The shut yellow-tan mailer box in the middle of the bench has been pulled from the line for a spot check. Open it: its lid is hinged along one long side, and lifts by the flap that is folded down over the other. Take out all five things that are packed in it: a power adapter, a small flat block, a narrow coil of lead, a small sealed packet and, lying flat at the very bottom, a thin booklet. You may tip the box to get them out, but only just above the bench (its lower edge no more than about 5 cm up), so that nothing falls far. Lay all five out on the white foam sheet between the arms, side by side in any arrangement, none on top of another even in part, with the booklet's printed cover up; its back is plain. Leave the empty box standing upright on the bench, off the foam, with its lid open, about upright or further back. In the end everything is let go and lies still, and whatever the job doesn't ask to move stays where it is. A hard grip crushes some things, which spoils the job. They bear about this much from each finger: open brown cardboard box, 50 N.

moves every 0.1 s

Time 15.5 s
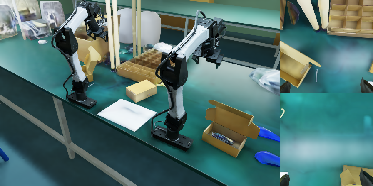C533 R588617495525588540585500448092 L438617589524588542586500450092

L509510493494504497500
L519521487488507495500
L519520487488507495500
L525522485486509493500
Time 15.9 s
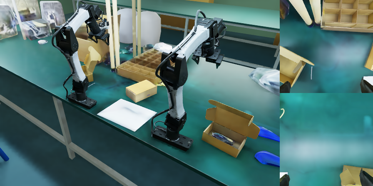C533 R588617495525588540585500448092 L441623586527591532584494446092

L528524482484510491500
L525520483486509492500
L527521482485510491500
L530522480484511490500
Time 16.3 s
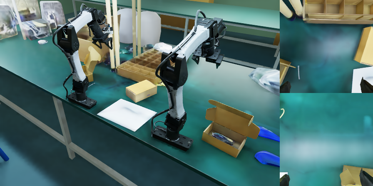C533 R588617495525588540585500448092 L447630581535592516579480442092

L525518483486509492500
L527519483485510491500
L530521481484511490500
L526518483486509491500
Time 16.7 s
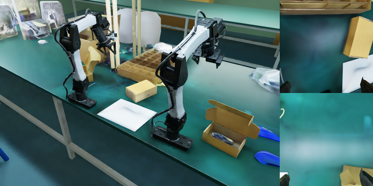C533 R588617495525588540585500448092 L453637577540592500573468439092

L527519483485509490500
L530519481484510489500
L526516484486509490500
L527518483485509490500
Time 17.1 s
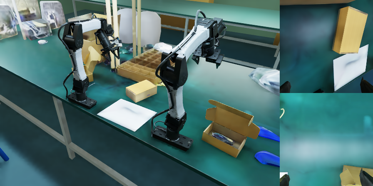C533 R588617495525588540585500448092 L460645572546587480564452440092

L530519481484510489500
L526515483487509490500
L527517482485509490500
L529517482484509488500
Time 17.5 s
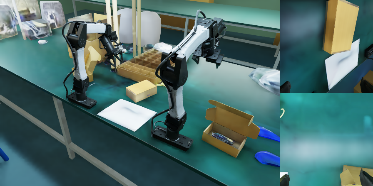C533 R588617495525588540585500448092 L467652567548580464556440442092

L525515484486508490500
L525517482485508490500
L528517481484509488500
L525515483486507489500
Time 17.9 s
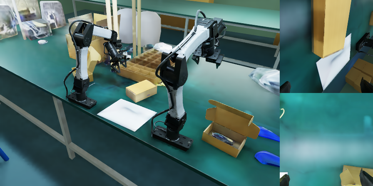C533 R588617495525588540585500448092 L474660562549570448547428448092

L524519482485507489500
L524518482486506488500
L524521481485506489500
L519520482487504490500
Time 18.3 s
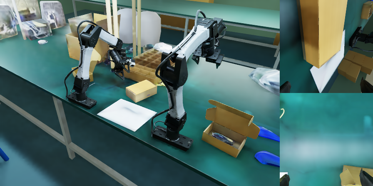C533 R588617495525588540585500448092 L479668557549558435538419456092

L515516486490502490500
L511512488492500491500
L510510490493500493500
L509507491494500494500
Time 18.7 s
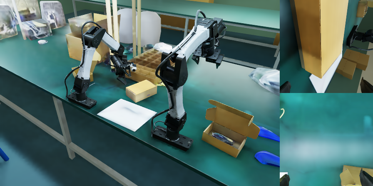C533 R588617495525588540585500448092 L482674554551552431533414460092

L508506492495500495500
L507505492495499495500
L507505493495499496500
L507506493495499496500
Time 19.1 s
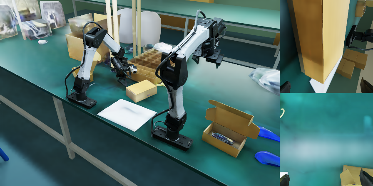C533 R588617495525588540585500448092 L482676553552549430531413461092

L507506493495499496500
L505503494495499497500
L505500495496499497500
L505499497496499497500
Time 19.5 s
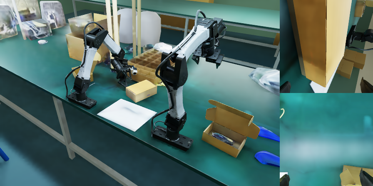C533 R588617495525588540585500448092 L483678552553548430530412463092

L505498497497500497500
L505498497497500498500
L505498498497500498500
L504498498497499498500
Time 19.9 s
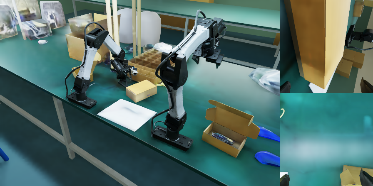C533 R588617495525588540585500448092 L483678551553546429529411465092

L503498500
L502498501
hold
hold
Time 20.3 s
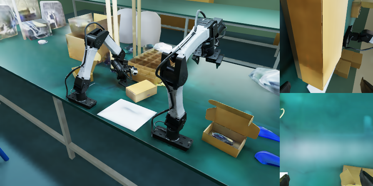C533 R588617495525588540585500448092 L484677551554544428528410466092

hold
L505503496
L508505491
L509506487
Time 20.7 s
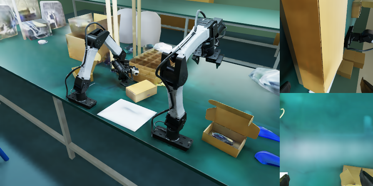C533 R588617495525588540585500448092 L486679550555544429525410463092

L505505486497498503500
L503503489497497503500
L502500491498497503500
L503498491498498503500
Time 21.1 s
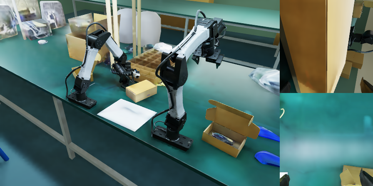C533 R588617495525588540585500448092 L488682547554544428527410465092

L504497492
L504496492
L502496494
L500494496
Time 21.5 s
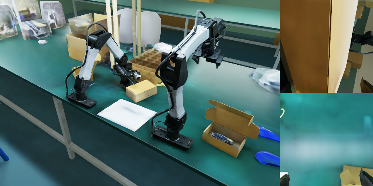C533 R588617495525588540585500448092 L490683545554544428528410466092

L499493497
L499493497
L499493497
L499493497
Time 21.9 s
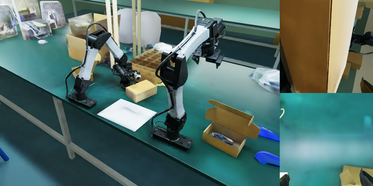C533 R588617495525588540585500448092 L489683545554544428529410466092

L499494498
L500496500
hold
hold
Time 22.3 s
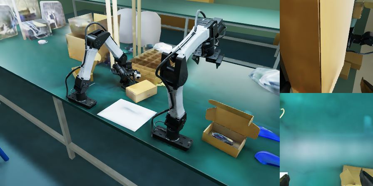C533 R588617495525588540585500448092 L489681545554544429529410466092

hold
R500500500500500500471 L500496500
R500500500500500500471 L500492500
R500500500500500500486 L500485501
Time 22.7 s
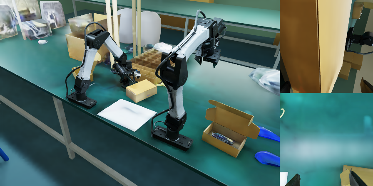C533 R588617495525588540585500448064 L489680544554544429529410466092

L500479501
L502471502
L505464505502499498500
L511460502506499499500
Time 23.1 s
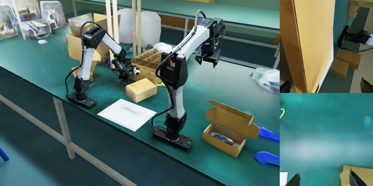C533 R588617495525588540585500448064 L488671543554544429530411467092

L516460498507500501500
L520462491508500504500
L524466487508499506500
L520475489507498507500
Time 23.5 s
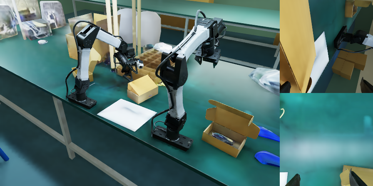C533 R588617495525588540585500448064 L493660539552550431530413460092

L523479488507497508500
L526483486509497510500
L525485486509497509500
L525489484510496509500
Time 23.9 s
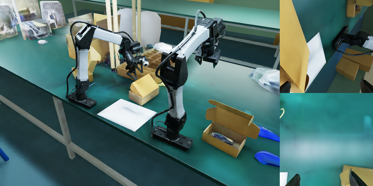C533 R588617495525588540585500448064 L501652531547559435536419453092

L526494482512496510500
L525497482512496510500
L527503481513496510500
L529509483514494510500
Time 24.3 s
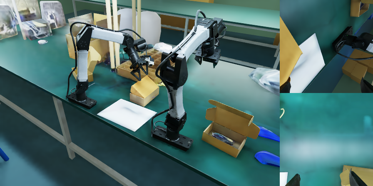C533 R588617495525588540585500448064 L508649521542568440540427444092

L526512489512494509500
L525521489511494510500
L528526489512494510500
L524523492511495508500
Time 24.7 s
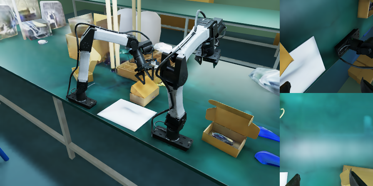C533 R588617495525588540585500448064 L514653512536576447546436439092

L522525495510495507500
L522525498509495505500
L521528497509495505500
L518529497509496506500
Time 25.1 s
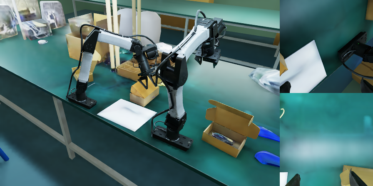C533 R588617495525588540585500448064 L518659507533581452550441436092

L514521503508496504500
L512514507507497502500
R488504507499501502500 L506496516506497501500
R475507513499502504500 L500482522505497500500
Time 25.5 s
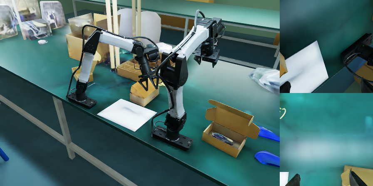C533 R587617496524588540586500448064 L519661507531583454552445435092

R467511517498504505500 L497472527505498499500
R478508509499506504500 L500476524505498497500
R479507508499508504500 L497477530506499496500
R474508511499508504500 L487481535508500498500
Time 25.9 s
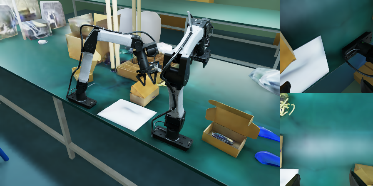C533 R575620502518590538586504449064 L514655512528585455555448435092

R467510515498507504500 L482484541509500499500
R468511515498508505500 L482487544511500498500
R470512516497510505500 L479492544512501499500
R470513516497510505500 L476497545513501501500
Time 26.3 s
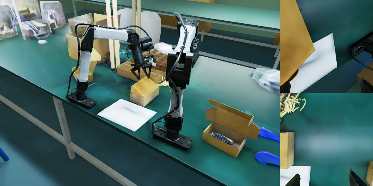C533 R563623509514592536585508448064 L506650522527588460557452433092

R481510510498509503500 L482502535511501501500
R481509510498509503500 L480506535511501502500
R477509513498508504500 L475508537511501504500
R470511518498507505500 L469507543512501506500
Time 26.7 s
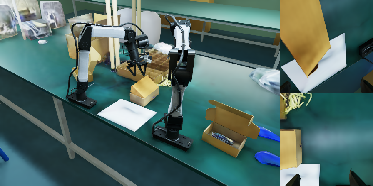C533 R553627513511594532583510444064 L499650531525590465558457430092

R480506513499507503500 L478505535511501504500
R480503514500508502500 L478505534511502504500
R477502517501507503500 L473507536511502505500
R470504522501507504500 L467507543512501506500
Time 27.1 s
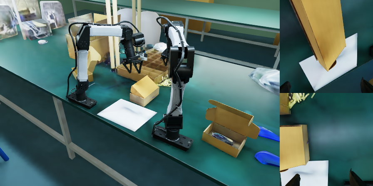C533 R544632517508596527580510441064 L492650539522593472559464428092

R480500517502506503500 L476505534510501505500
R478499518503507503500 L476505534511502505500
R474499520503506503500 L472506536511502506500
R467501524503506504500 L466506543512501507500
